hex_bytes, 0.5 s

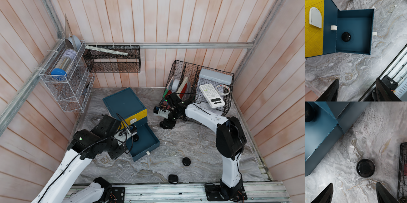R 75 800 480, -40 91 14, 33 0 94, 67. L -146 655 274, 21 91 35, 58 17 -79, 58. Camera 888, 0 78 63, 100 0 0

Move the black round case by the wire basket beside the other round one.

7EA8A287C7F57E88414DB80080080080080080067A
